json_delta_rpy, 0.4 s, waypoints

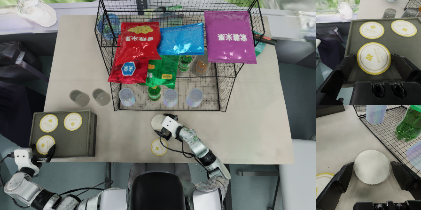R 272 -15 12, 44 69 -58, 85 -53 1, 82. L 175 473 100, 81 -3 -59, -4 -100 1, 81. Camera 136 -3 843, 26 0 -96, -3 -100 -1

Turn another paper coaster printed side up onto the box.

{"right": {"position": {"x": -0.8, "y": 0.7, "z": -1.0}, "rotation": {"roll": 0.2, "pitch": 0.0, "yaw": 0.6}, "grip": 0.80}, "left": {"position": {"x": 0.1, "y": 0.3, "z": 0.0}, "rotation": {"roll": -0.1, "pitch": -0.2, "yaw": 0.2}, "grip": 1.00}}
